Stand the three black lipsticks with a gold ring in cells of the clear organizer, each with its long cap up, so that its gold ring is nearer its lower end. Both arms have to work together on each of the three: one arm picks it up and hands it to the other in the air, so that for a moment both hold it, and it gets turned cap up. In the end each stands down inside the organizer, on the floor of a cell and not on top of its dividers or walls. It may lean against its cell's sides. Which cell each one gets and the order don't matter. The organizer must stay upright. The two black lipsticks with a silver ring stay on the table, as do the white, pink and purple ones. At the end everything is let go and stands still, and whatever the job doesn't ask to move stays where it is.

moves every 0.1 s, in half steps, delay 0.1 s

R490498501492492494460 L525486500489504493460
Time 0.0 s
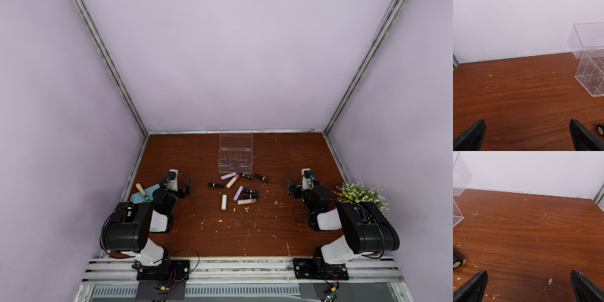C551 R580703370492528596599495510091 L438698371515520597599505484091

R480494504484482489460 L552470499478508486460
R479488507484480489469 L553464501478508486470
R473484509481476487488 L556468503471508482490
R469502502472472484494 L556498498456506481495
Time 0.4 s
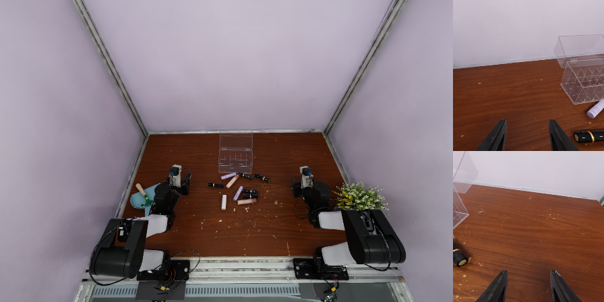C551 R578701371487532594598492516044 L446689372522520596598500478044

R474510498474476485500 L547510495457504485500
R472506497473474484500 L557494494458506482500
R469506496471472482500 L556488492456506483500
R473498496476474485500 L549486494463504485500
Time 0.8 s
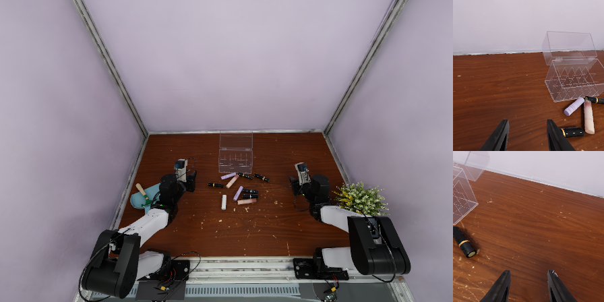C551 R575701372480545587595489528041 L455687372529534590596489474042

R472490499476472485500 L554474492465506482500
R466494494473470484500 L558476489462506481500
R470494493477474487500 L551478489467506484500
R468496492477472487500 L558472491465506482500
